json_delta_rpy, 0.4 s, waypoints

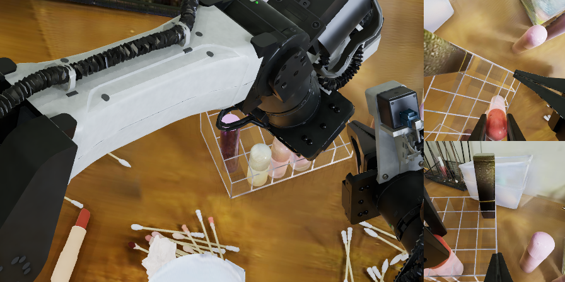R 454 -82 47, 79 56 -26, 58 -82 1, 1. L 431 -29 77, 34 -20 -92, -51 -86 0, 22. Camera -14 -44 765, 50 13 -86, 25 -97 0

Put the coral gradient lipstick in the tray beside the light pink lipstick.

{"right": {"position": {"x": -0.9, "y": -0.1, "z": -2.3}, "rotation": {"roll": -0.3, "pitch": 1.1, "yaw": 0.0}, "grip": 0.00}, "left": {"position": {"x": -0.8, "y": 0.6, "z": -3.4}, "rotation": {"roll": 0.1, "pitch": 0.5, "yaw": -0.5}, "grip": 0.12}}
